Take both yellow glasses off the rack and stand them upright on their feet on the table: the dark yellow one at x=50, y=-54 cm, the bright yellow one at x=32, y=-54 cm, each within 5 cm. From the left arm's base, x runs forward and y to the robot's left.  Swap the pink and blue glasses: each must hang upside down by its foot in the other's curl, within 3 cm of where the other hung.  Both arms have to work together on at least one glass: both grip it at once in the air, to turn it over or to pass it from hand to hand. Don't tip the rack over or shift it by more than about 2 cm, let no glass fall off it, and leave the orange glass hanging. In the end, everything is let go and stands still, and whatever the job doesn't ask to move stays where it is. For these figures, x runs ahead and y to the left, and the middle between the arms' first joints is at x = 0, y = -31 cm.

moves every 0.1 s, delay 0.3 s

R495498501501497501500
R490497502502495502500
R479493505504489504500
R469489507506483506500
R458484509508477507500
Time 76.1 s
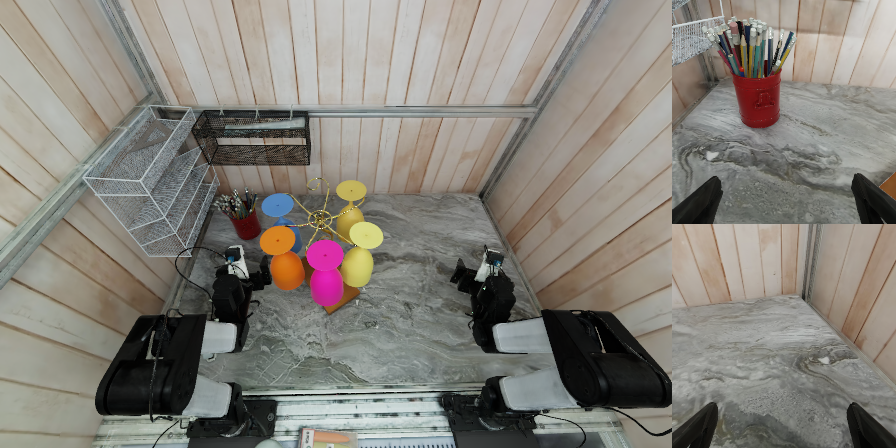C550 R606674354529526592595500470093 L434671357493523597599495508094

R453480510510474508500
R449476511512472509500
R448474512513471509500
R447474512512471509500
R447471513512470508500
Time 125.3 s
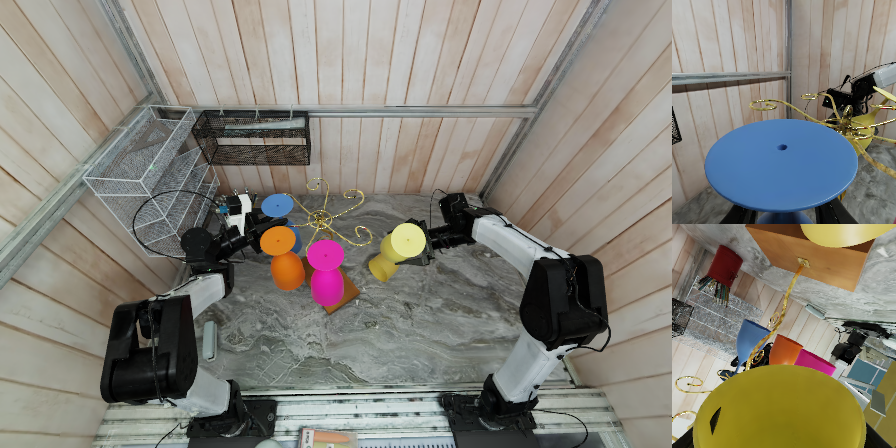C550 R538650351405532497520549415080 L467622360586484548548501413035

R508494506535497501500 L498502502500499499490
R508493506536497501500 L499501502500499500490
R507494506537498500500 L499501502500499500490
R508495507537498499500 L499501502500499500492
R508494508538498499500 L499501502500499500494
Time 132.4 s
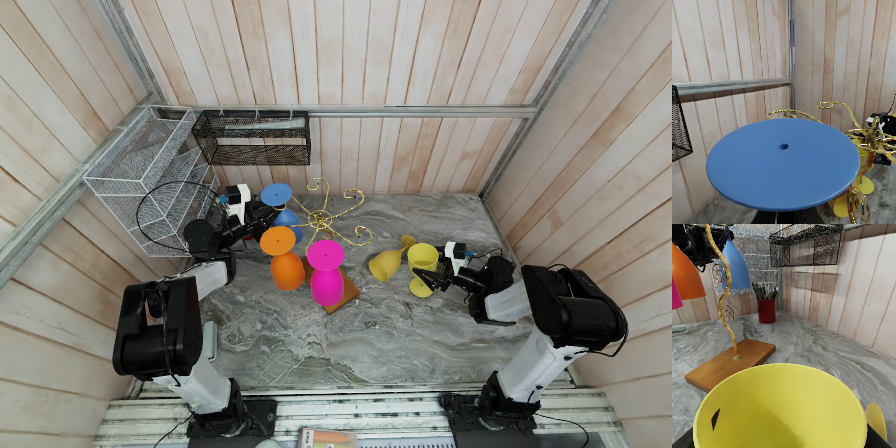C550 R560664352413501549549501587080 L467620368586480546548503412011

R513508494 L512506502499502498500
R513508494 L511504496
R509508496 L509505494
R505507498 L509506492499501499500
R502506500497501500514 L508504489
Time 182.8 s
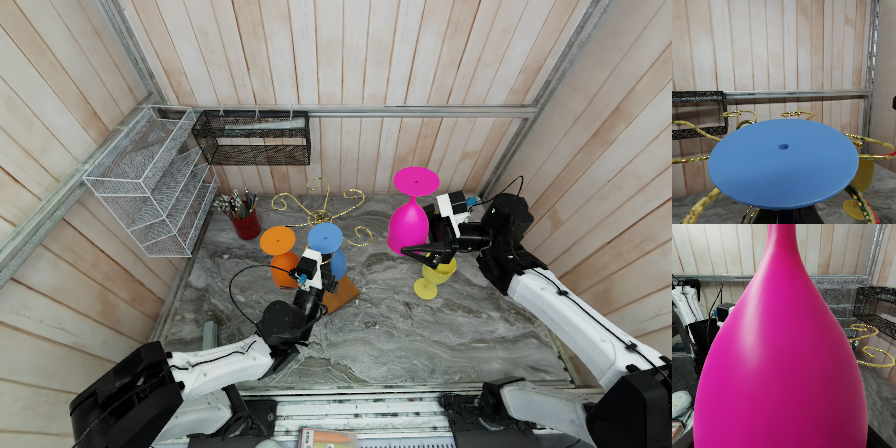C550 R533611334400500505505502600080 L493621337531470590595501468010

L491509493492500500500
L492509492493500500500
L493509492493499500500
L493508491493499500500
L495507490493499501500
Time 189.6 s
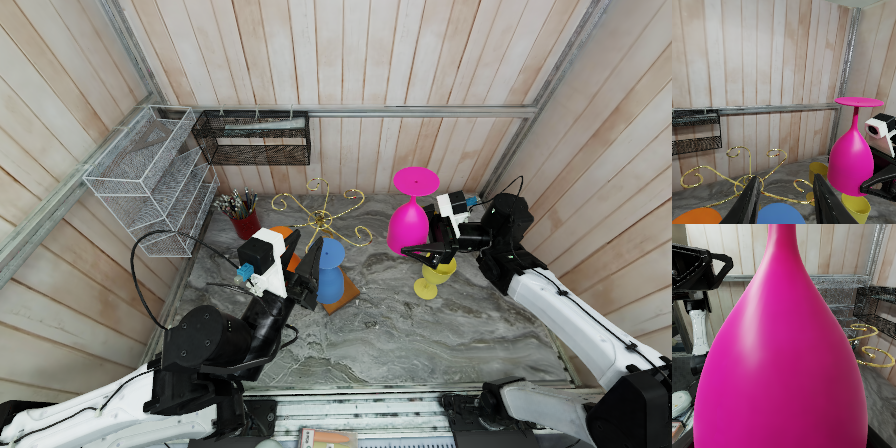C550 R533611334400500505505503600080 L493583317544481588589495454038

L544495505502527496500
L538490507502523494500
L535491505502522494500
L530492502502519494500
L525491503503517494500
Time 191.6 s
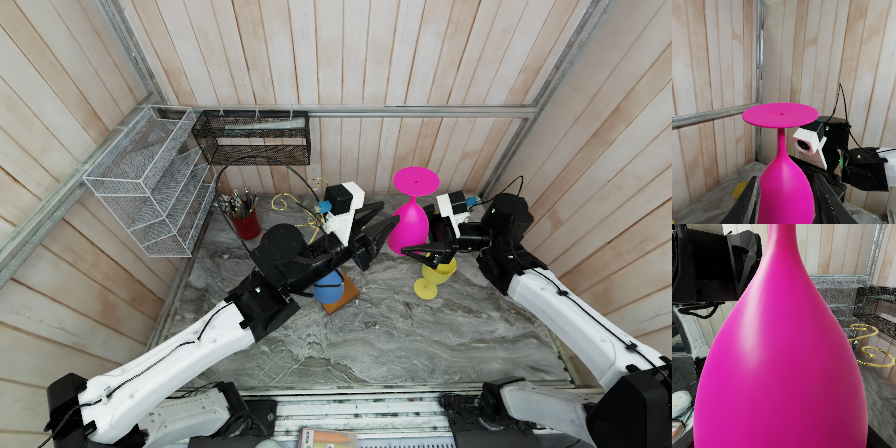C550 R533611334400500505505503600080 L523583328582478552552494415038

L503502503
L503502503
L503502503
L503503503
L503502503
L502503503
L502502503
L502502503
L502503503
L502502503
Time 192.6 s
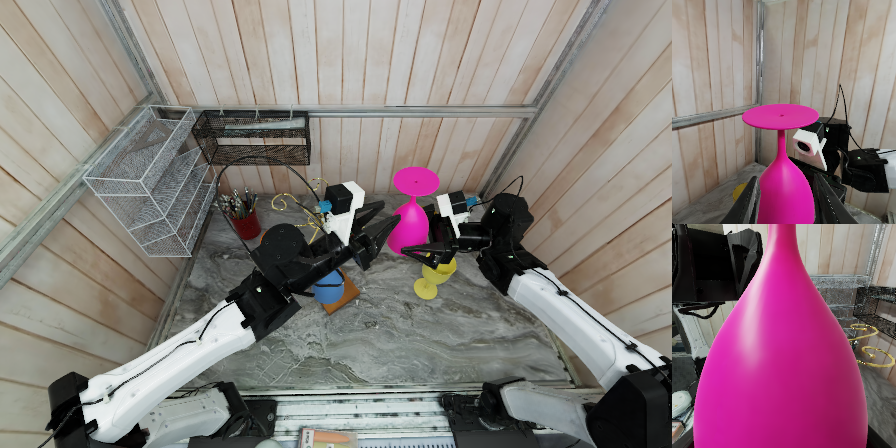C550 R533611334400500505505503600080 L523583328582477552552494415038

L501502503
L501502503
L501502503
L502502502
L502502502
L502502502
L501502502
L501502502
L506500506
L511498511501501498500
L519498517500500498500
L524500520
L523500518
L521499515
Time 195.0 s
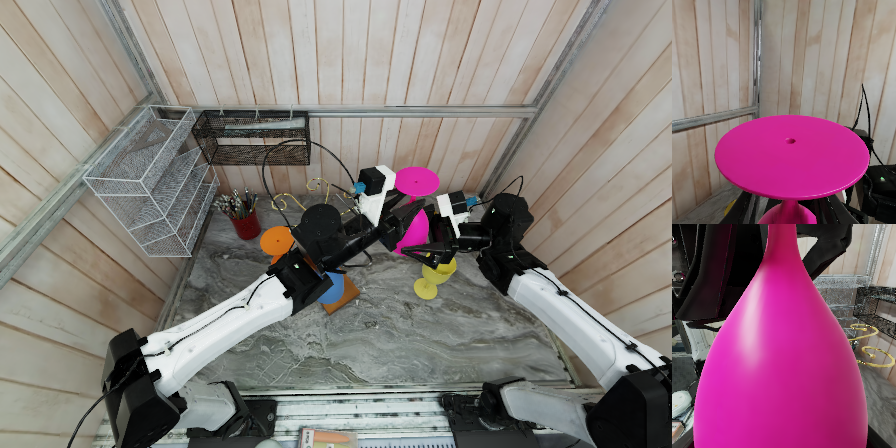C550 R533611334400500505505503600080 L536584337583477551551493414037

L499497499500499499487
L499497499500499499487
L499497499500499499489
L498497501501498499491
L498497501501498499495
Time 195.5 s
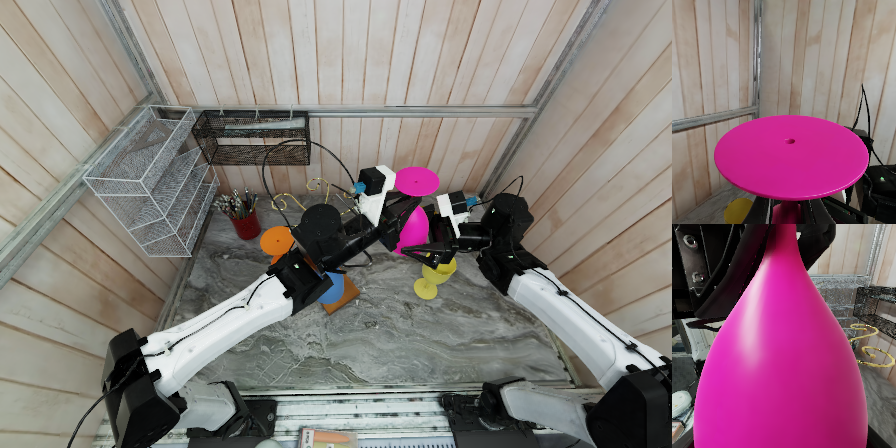C550 R533611334400500505505503600080 L536584337583477551551493414014

L498497501501499499495
L498497501501499499495
L498497501501499499504
L498497501
L498497501
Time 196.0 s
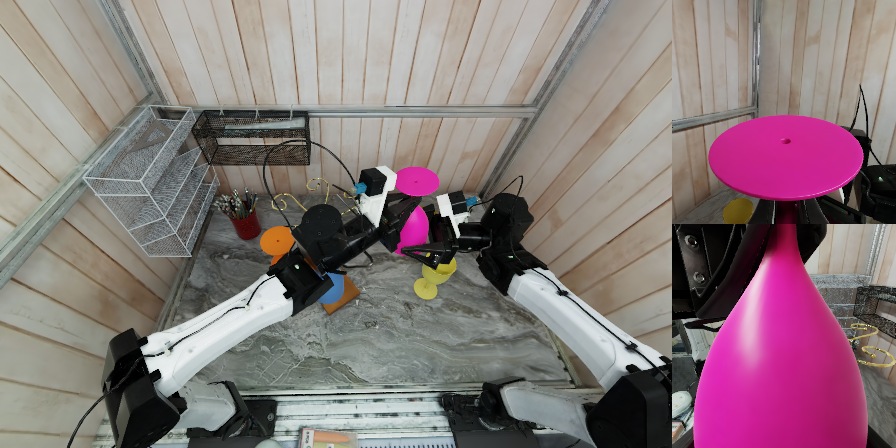C550 R533611334400500505505503600080 L536584337583477551551493414014

L498497501
L498497500
R500500500500500500514 L499497500
R500500500500500500514 L499497500
R500500500500500500510 L499498500
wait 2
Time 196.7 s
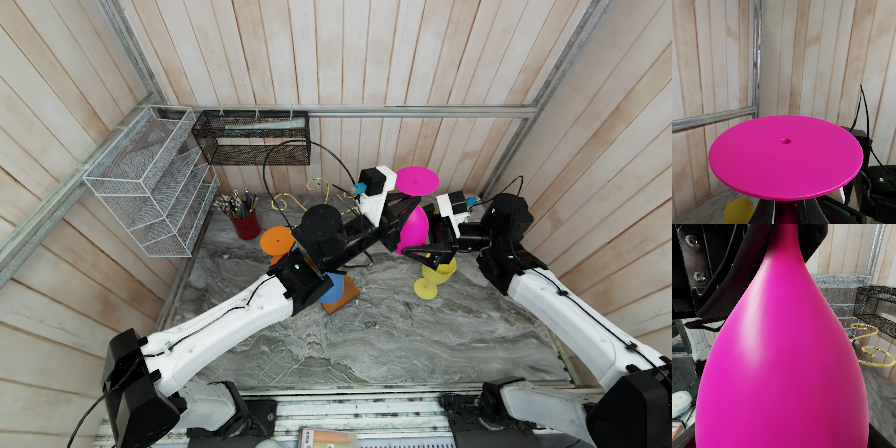C550 R533611334400500505505503600092 L536584337582477552552493415014

hold
R506504500500502500500 L495493499
R511509500500504500500 L490486499
R516514502500506500500 L479477500500500501500
R518515505500507500500 L468471501
R516514507500506500500 L464471500
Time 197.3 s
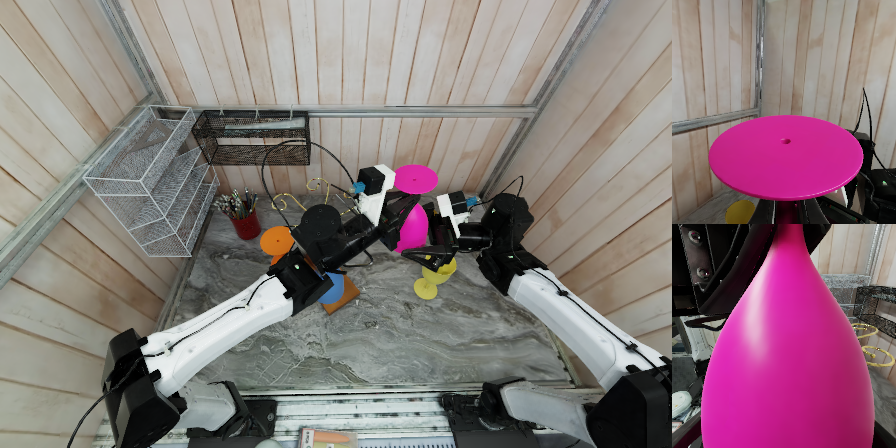C550 R534612334400500507507503600092 L535583338582476553552493415014

R514512508501505500500 L461481500499501502500
R511509507501504500500 L462495501498502503500
R510508507501504500500 L462506505496501505500
R507507505 L474512503496502505500
R504506503 L475517503495503506500
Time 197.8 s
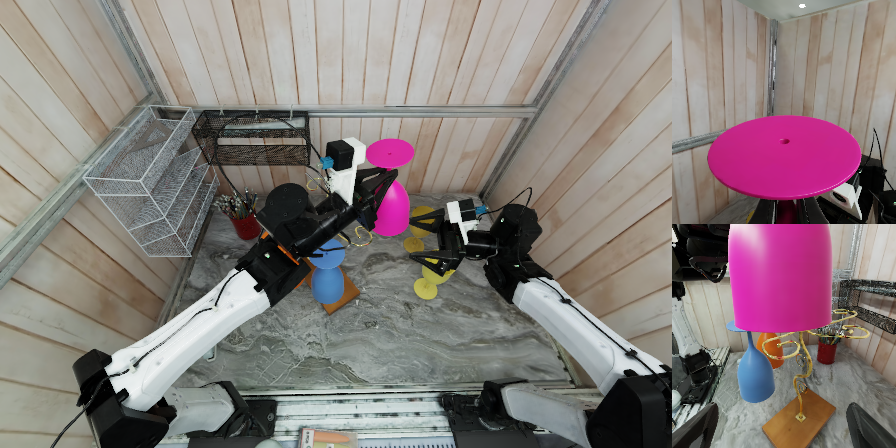C550 R540616336401500515515503599092 L520571341578472556557494418014

R502505502 L474521504494503506500
R501504502 L465521508494502506500
R501505502 L474518504494502505500
R501505502 L475516502495503504500
R501505502 L474516503494504504500
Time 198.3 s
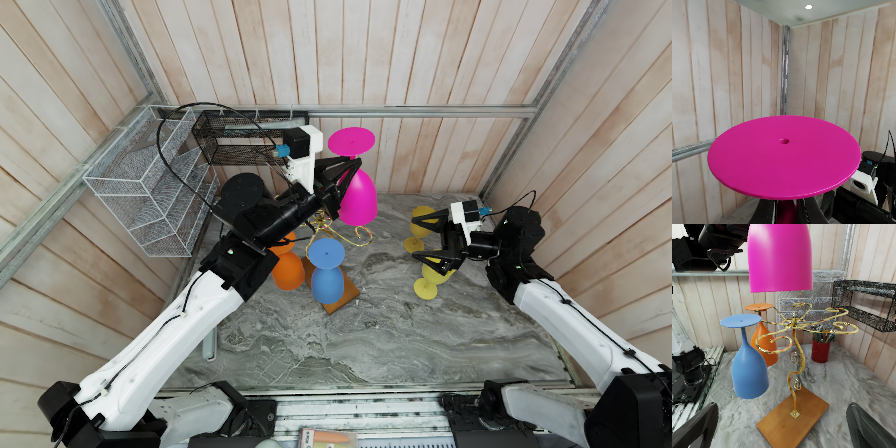C550 R542617337401500517517502599092 L504569346576474560561496421014

R501505502 L466518507494503505500
R501505502 L474517505494503504500
R501505502 L476517503494504504500
R501504502 L474517503493504504500
R501503502 L466517506493502504500
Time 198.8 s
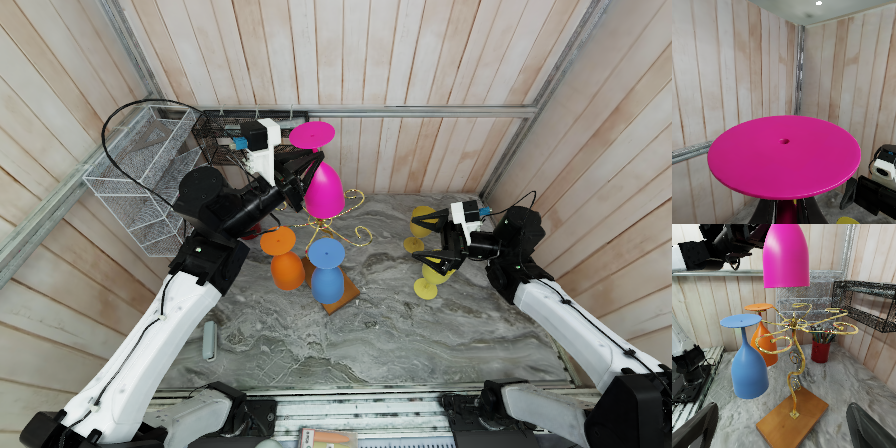C550 R542617337401500517517502598092 L489569350573475563565497424014

R500503501 L474516504493502503500
R500503501 L476514502494503502500
R500503501 L473513503494504502500
R500502501 L465511506495502502500
R500502501 L473510506495502502500
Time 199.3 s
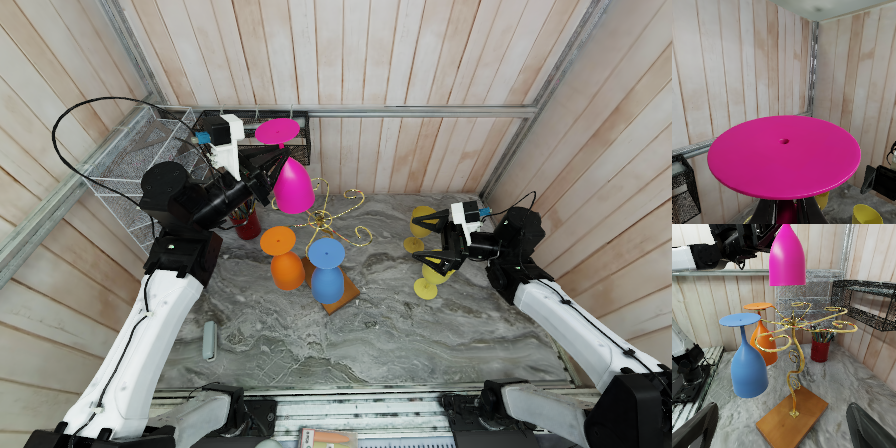C550 R542618337402500518518502598092 L476570353573478565566498425014

R500502501 L476511507495504502500
R500502501 L473511509495503502500
R500502501 L464511512496502502500
R500502501 L473510509496502501500
L478518507496503501500
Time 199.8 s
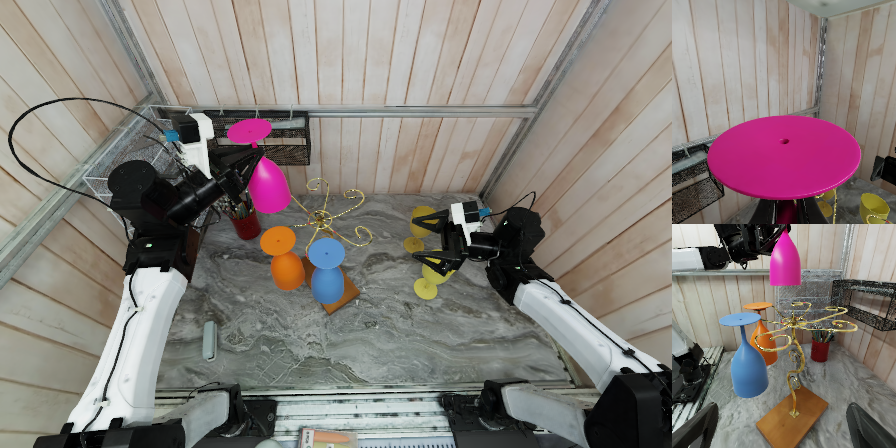C550 R542618337402500518518502598092 L462571356571481568569498428014

L478526506496502501500
L472535508496501501500
L478536510494501500500
L487544510493502499500
L494549506494502500500
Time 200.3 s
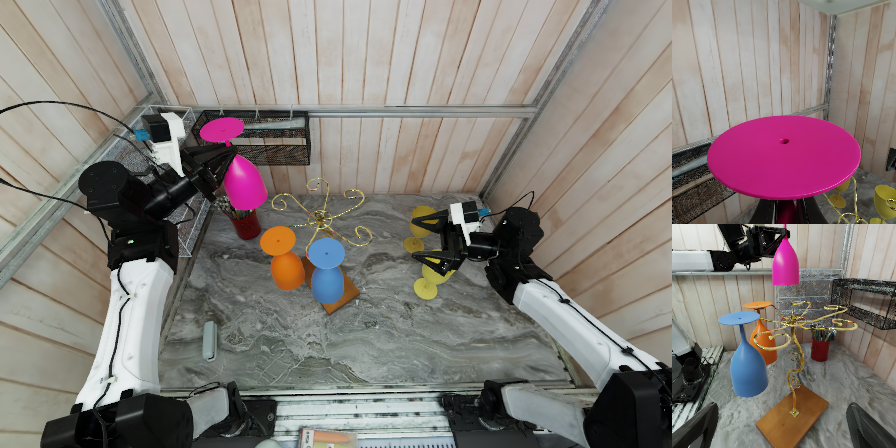C550 R542618338402500517517503598092 L449574358569481570572502430014

L495556504494501500500
L495545503495500500500
L497542501497500501500
L499543500
L499553500498499501500
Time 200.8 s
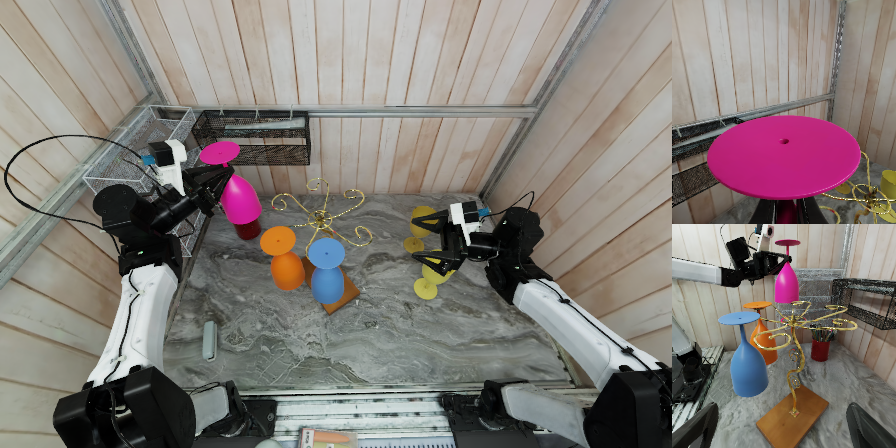C550 R542618338402500517517503598092 L445590360568484571572497430014

L499543500
L501541500
L502539501500500502500
L503544502
L502538504
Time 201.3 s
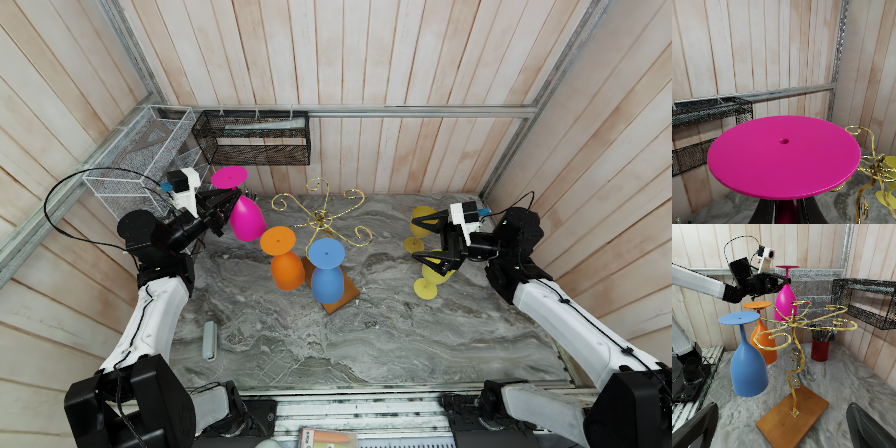C550 R542618338402500517517503598092 L445602359568485571572499431014

L507530502499502500500
L511524501501503500500
L513523501500504500500
L511522501499504499500
L507518501497503499500
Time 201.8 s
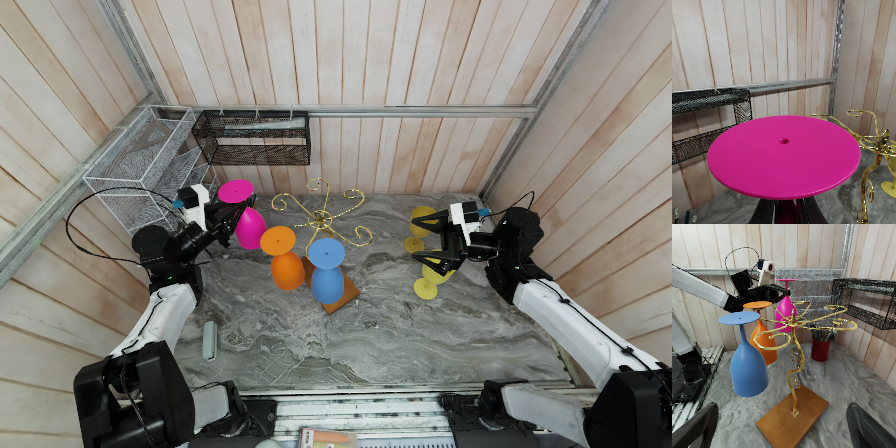C550 R542618338402500517517503598092 L447611359570483570571503430014

L507518501497503498500
L508519501496503498500
L510521501495504497500
L510522501494504497500
L508520501494503497500
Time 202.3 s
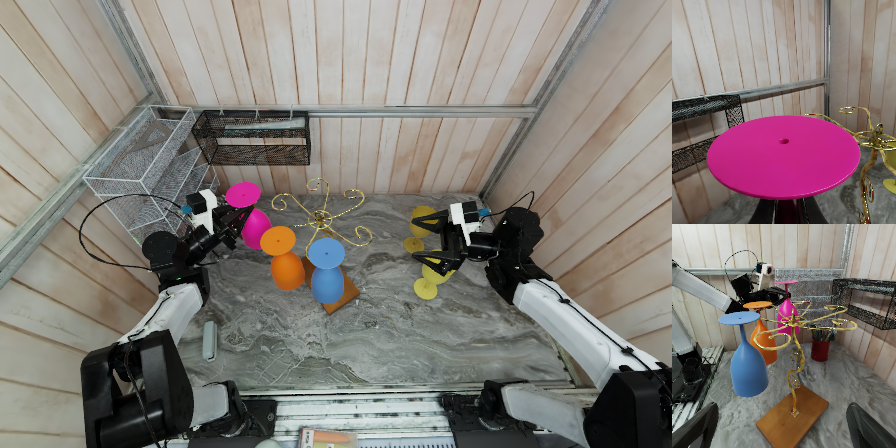C550 R542618338402500517517503598092 L450612358572480566568509428014

L505519502493502497500
L503518503493501497500
L501519503492501497500
L501520504491501497500
L501520504491501497500
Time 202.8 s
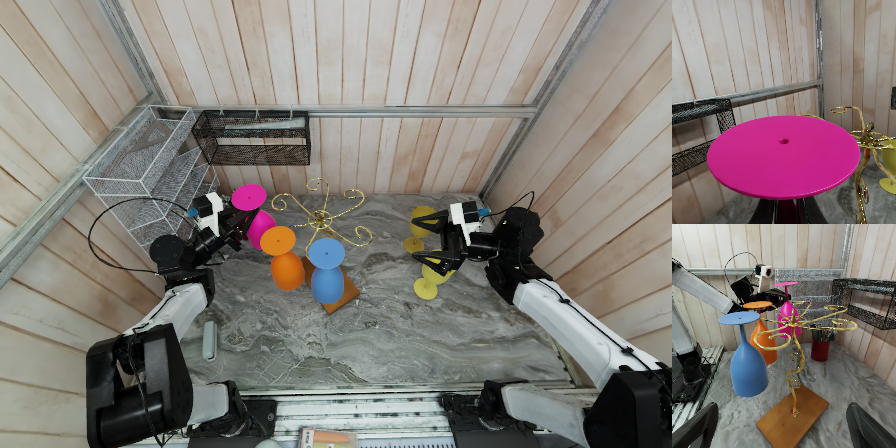C550 R542618338402500517517503598092 L453613358574479563566510426014

L501520504491501497500
L501520504491501497500
L501520504491501497500
L501520504491501497500
L501520504491501497500
L500518504492501498500
L500514503493500498500
L500513502493500498500
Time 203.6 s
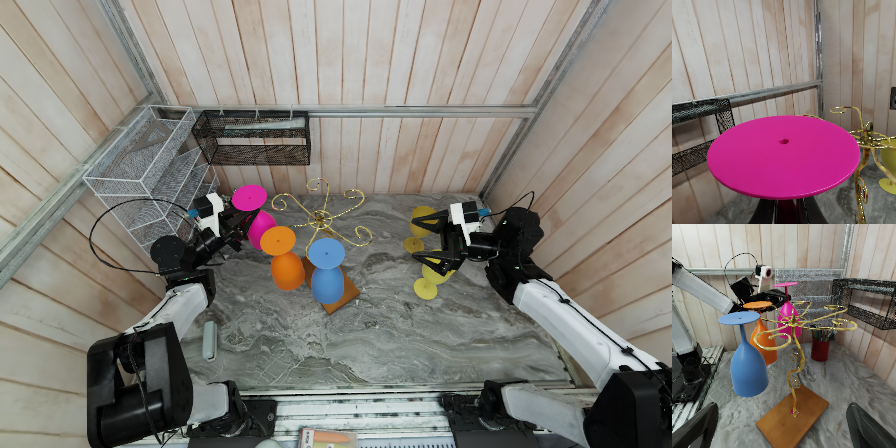C550 R542618338402500517517503598092 L453614358574479563566509425014

L500513502493500498500
L500514502493500498500
L500513502494500498500
L500513502494500498500
L500512502494500498500
L500512502494500499500
L500512502494500499500
L500512502494500499500
L501511502494500498500
L500511502494500498500
L500510502495500499500
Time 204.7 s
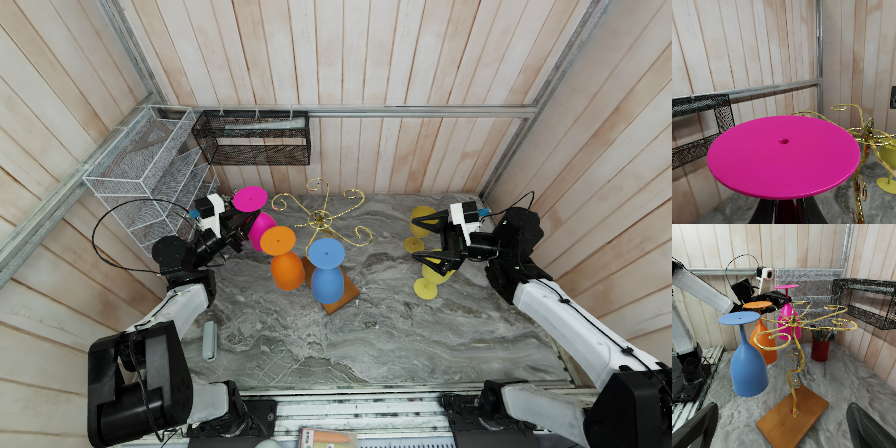C550 R542618338402500517517503598092 L453615358574480564566508425014

L500508502496500499500
L500508501496500499500
L500508501497500499500
L500507501497500499500
L507509496500504501500
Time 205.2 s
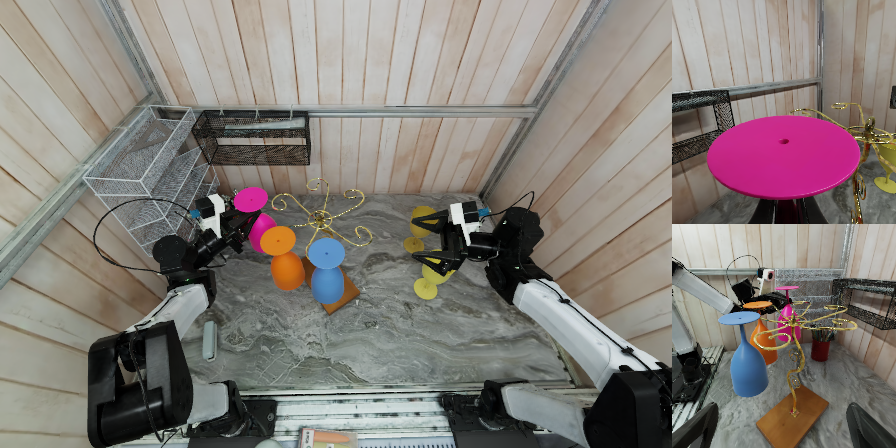C550 R542618338402500517517503598092 L453616358574480564566506425014

L514510491504509504500
L518515493504511504500
L519519497503513504500
L521518495500512502500
L523514492499511502500
L525504489500510501500
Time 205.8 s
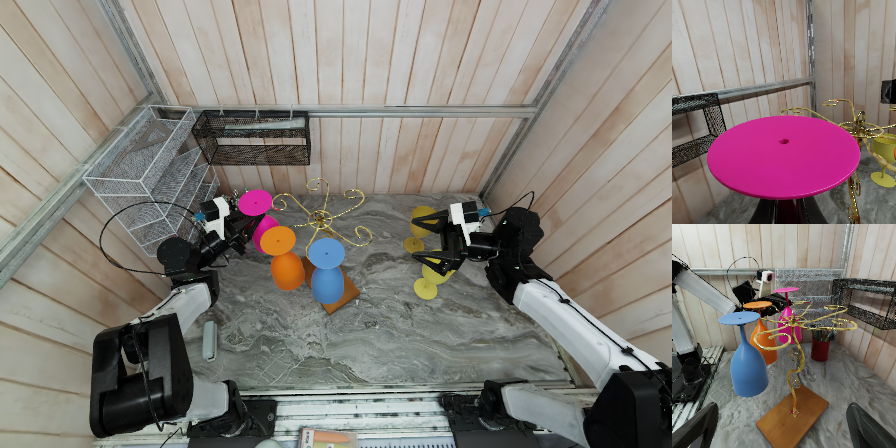C550 R542618338402500517517503598092 L457619358579480557560511421014

L525501490500510501500
L524501494498510500500
L524501497497510500500
L522501503496509499500
L520502508495508498500
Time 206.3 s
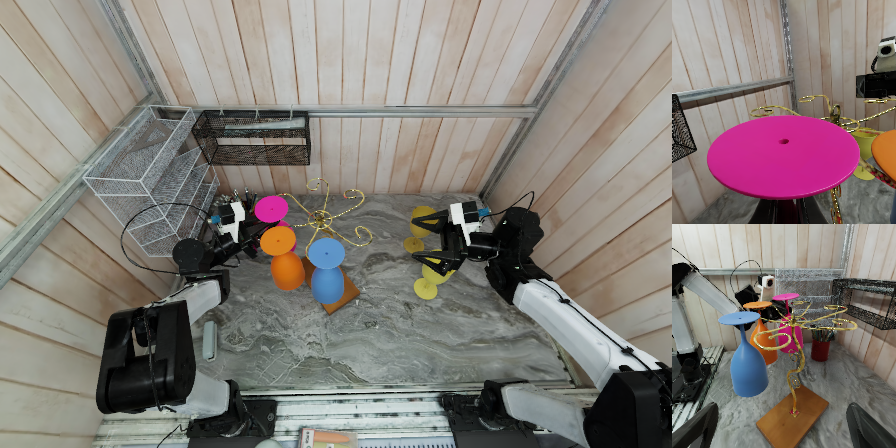C550 R542618338402500517517503598092 L466620355586481547549513414014

L515502514495505497500
L512502517494503496500
L508500518495501496500
L505499519496499496500
L501499520496498496500
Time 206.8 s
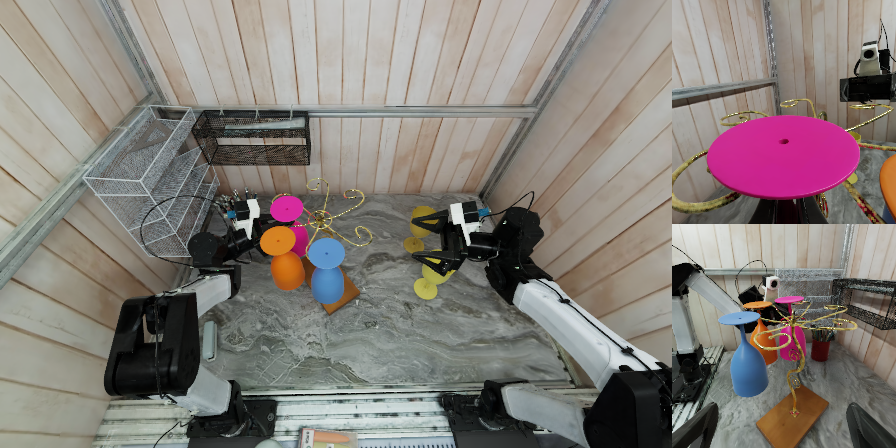C550 R542618338402500517517503598092 L474621357590481538540508409014

L498500521496497496500
L495500521496497497500
L493500520496496497500
L491500519496496498500
L491501519496496498500
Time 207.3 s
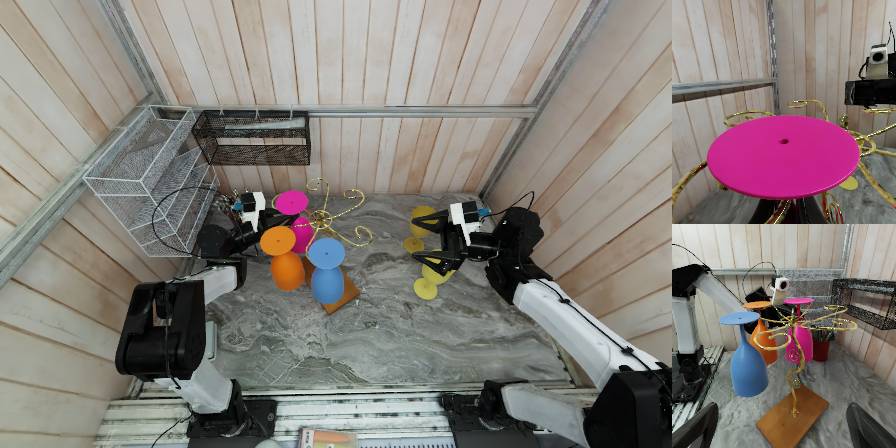C550 R542618338402500517517503598092 L476622362590480539540504409014

L490503517496497499500
L488504515495498499500
L486503512495498500500
L485502510496498500500
L486501503496499501500
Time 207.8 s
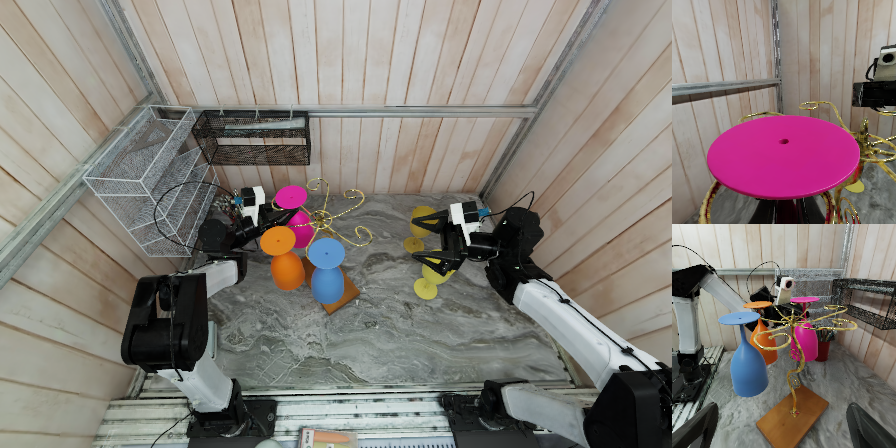C550 R542618338402500517517503598092 L474622366589479540542504409014

L486501497496499501500
L488502493496500501500
L489501490496500501500
L492500487497500502500
L494499485498500502500
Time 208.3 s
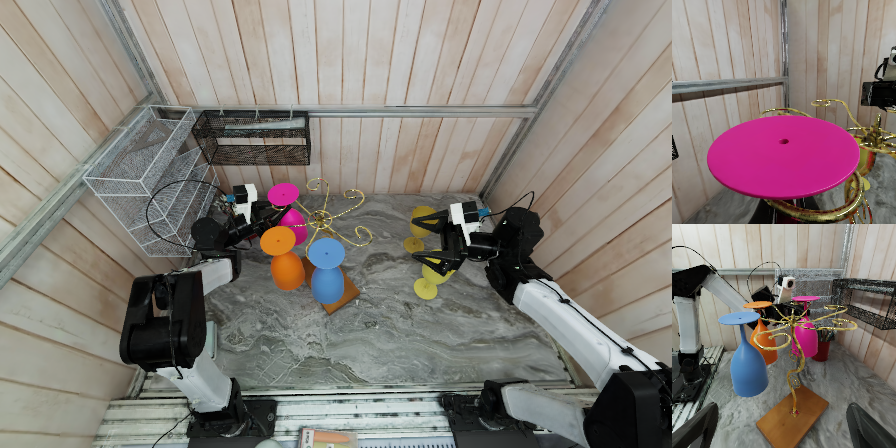C550 R542618338402500517517503598092 L469622368588481543545503411014

L497500485498500503500
L499502486498500502500
L499503489
L501503491
L502501491499499501500
